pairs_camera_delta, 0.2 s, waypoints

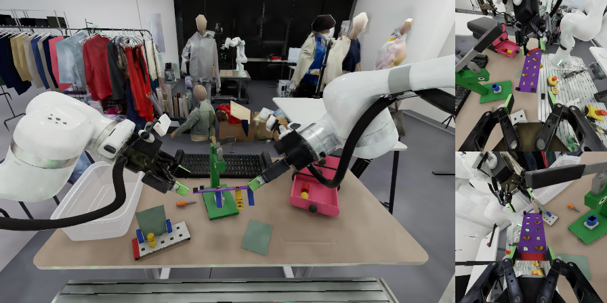R 63 88 534, -82 57 9, 16 8 98, 71. L -103 81 525, 80 51 31, 14 35 -93, 84. Camera 589, 2 -86 -50

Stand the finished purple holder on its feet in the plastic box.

R: position x=+4 y=-7 z=+3 rotation rx=-8.5 ry=+2.8 rz=-2.3 grip=-40 | L: position x=+12 y=+2 z=-11 rotation rx=+5.2 ry=-8.0 rz=+4.0 grip=+1
